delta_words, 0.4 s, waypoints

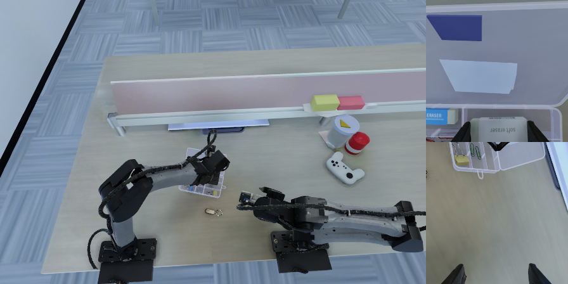R 157 820 306, -29 73 62, 34 -53 78, 60. L -28 899 439, 6 88 47, 98 4 -20, 51. Camera 944, -1 83 55, 100 1 0

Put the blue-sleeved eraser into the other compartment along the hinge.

R left 3 up 5 tipaway 1 tipleft 2 open 1 L right 9 up 8 near 1 tipaway 1 cw 1 tipright 2 close 11
